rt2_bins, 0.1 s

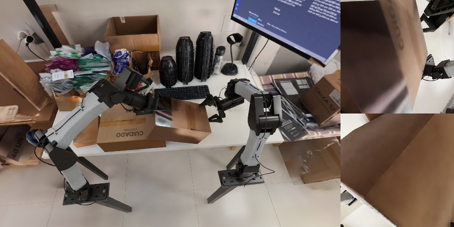R 282 -231 182, -16 94 -30, -49 -35 -80, 92. L 248 -5 301, 4 -69 -72, -31 -70 65, 92. Camera -179 -32 907, 55 -3 -83, -10 -99 -3

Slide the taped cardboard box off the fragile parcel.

0 128 125 126 128 128 125 0 127 124 126 131 127 126 0
